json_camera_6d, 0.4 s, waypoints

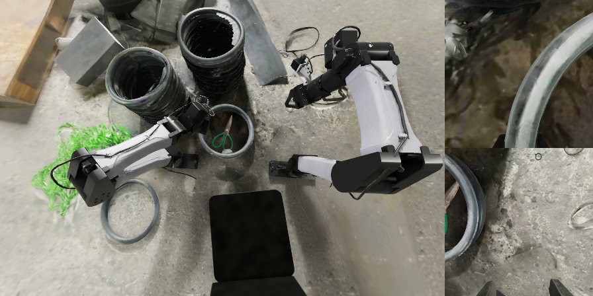R 259 -170 565, -25 9 97, 89 -38 26, 47. L -89 -126 717, 21 -32 92, 94 32 -11, 23. Camera 717, -4 -21 -98
{"right": {"position": [0.259, -0.170, 0.565], "rotation": [-0.384, -0.923, -0.017, 0.889, -0.375, 0.261], "gripper": 0.047}, "left": {"position": [-0.089, -0.126, 0.717], "rotation": [0.264, -0.891, -0.370, 0.940, 0.323, -0.106], "gripper": 0.023}}

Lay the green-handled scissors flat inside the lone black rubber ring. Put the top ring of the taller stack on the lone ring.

{"right": {"position": [0.259, -0.169, 0.565], "rotation": [-0.384, -0.923, -0.017, 0.889, -0.375, 0.261], "gripper": 0.048}, "left": {"position": [-0.087, -0.131, 0.721], "rotation": [0.262, -0.888, -0.379, 0.944, 0.317, -0.091], "gripper": 0.000}}
